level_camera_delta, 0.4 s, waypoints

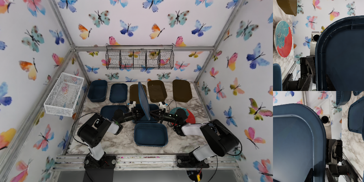R 97 701 382, -97 -4 24, -5 100 -4, 19. L 60 708 396, 96 -8 27, -9 -100 2, 20. Camera 906, 0 77 64, 100 0 0

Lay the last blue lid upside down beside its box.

R501500499499500500481 L511509510495496501501
